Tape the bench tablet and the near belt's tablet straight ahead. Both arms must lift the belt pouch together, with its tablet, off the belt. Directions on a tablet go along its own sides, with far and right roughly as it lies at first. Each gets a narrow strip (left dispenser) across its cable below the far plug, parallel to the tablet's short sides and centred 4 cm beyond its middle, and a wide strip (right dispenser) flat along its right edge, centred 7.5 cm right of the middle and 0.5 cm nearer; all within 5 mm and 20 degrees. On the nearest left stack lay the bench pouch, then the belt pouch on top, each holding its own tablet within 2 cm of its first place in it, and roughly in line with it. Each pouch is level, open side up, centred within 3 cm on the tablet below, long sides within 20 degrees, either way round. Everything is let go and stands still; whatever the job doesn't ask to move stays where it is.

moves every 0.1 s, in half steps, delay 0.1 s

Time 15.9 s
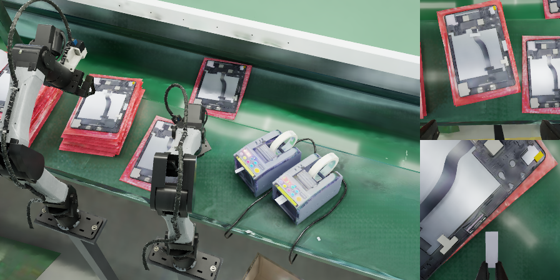C554 R482785443493594534587488549008 L403726463516589543593501465093

R448516503478440508500
R449518502476440507500
R449518498476440507500
R448518495474440507500
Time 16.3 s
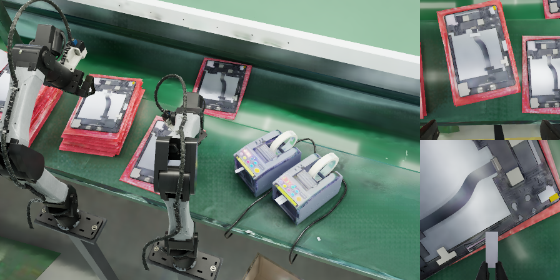C554 R477785450486595527571490570008 L403726463516589543593501465093

R448518495474442507500
R449518498474444507500
R451520502478450508500
R454524507480456508500
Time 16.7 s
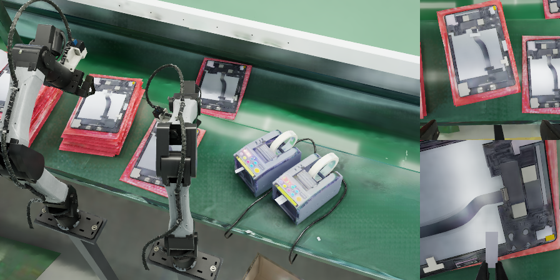C554 R473785458482596519550493586008 L403726463516589543593501465093

R462542504484470507500
R471558500487484505500
R477550485487490505500
R480534479489494506500
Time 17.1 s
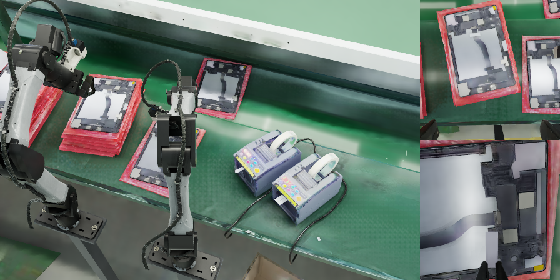C554 R470789464480597515539494592008 L403726463516589543593501465093

R481520476489494506500
R479518471486494507500
R480518467486494507500
R480518467486496507500
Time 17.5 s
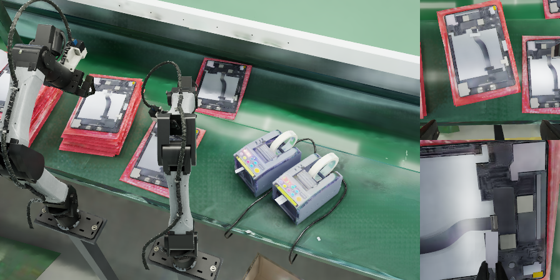C554 R470791465480597516539493592008 L403726463516589543593501465093

R480518467486496507500
R480518467484496507500
R481518465484496507500
R481520465484496507500
R481520465484496507500
R481518465484496507500
R481520465484496507500
R481518465484496507500
R481518465484496507500
R481520465484496507500
R481520465484496507500
R500500500500500500500
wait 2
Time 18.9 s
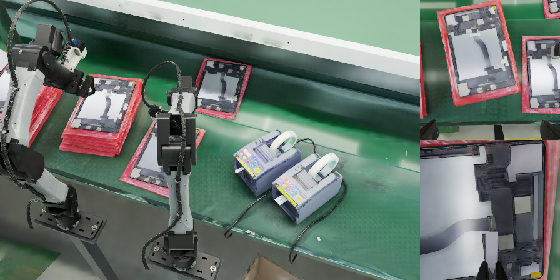C554 R470790466480596518539491592008 L403726463516589543593501465093

R493506486494498501500
R492510480491498502500
R494510478491498502500
R494510478491498502500
R488514469487498503500
R477524452478494506500
R473528443476494509500
R479526446476496507500
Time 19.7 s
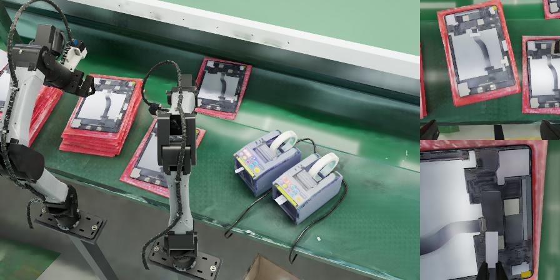C554 R470790468481596520539489592008 L403726463516589543593501465093

R479526453480496508500
R478524457482496508500
R480524459482496508500
R480522459482496508500
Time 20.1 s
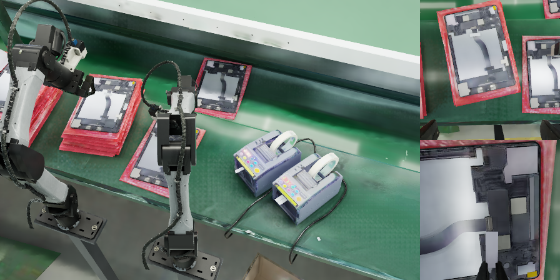C554 R470790466480596518539491592008 L403726463516589543593501465093

R482522461482496507500
R482522461482496507500
R481522463484496507500
R481522463484496507500
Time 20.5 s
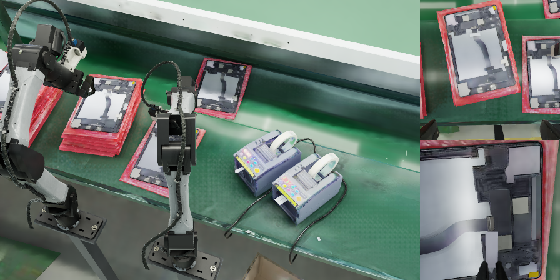C554 R470790466480596517539491592008 L403726463516589543593501465093

R481522463484496507500
R481522463484496507500
R481522463484496507500
R483522464484496507500
R484518468486496507500
R490514478489498504500
R493512482491498504500
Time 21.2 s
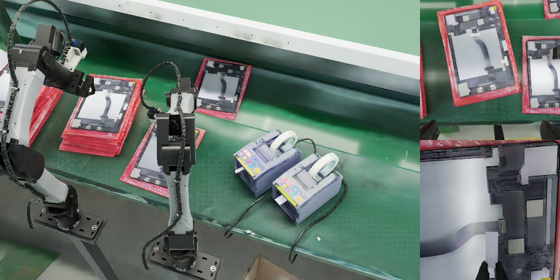C554 R468791463478597514538495593008 L403726463516589543593501465093

R493512484493498503500
R495510485493498503500
R495510487493498503500
R494508489493498503500
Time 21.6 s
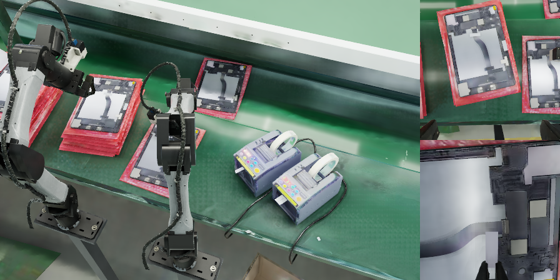C554 R468792463478597513538496593008 L403726463516589543593501465093

R494508489493498503500
R494508489493498503500
R496508489
R496506491
R495506493
R497504493
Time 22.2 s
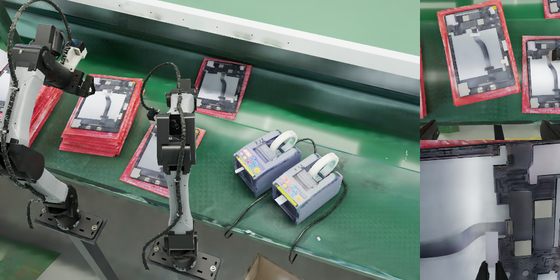C554 R468792462477597511537498593008 L403726463516589543593501465093

R497504495
R497502495
R497502495
R497502495
R497502495
R497502495
R497502495
R498502498
hold
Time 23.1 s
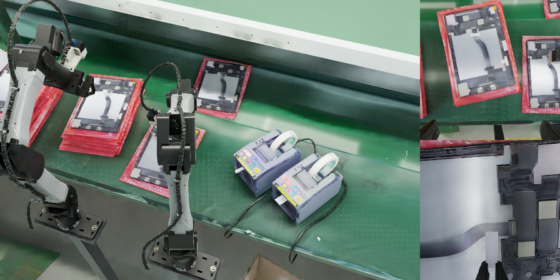C554 R468793461477597510537499593008 L403726463516589543593501465093

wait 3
R496506499
R494512499
R494514499
R494520499
R494522499
R494522499
